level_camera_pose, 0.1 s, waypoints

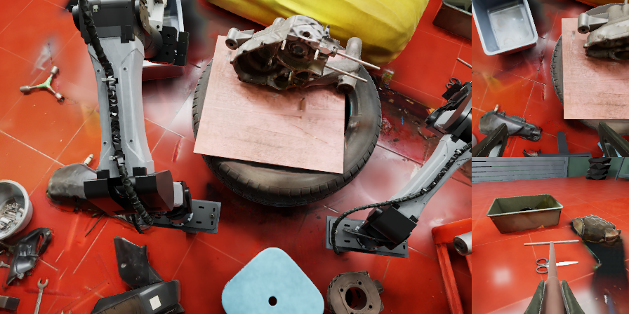R 763 854 572, 72 19 67, 68 0 -73, 18. L -155 532 444, 7 87 49, 99 0 -14, 93. Camera 1066, 0 93 36, 100 0 0
R691713393572519567568500427018 L461633361507587549599500486093

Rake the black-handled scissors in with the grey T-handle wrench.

R691712393572517567568500427006
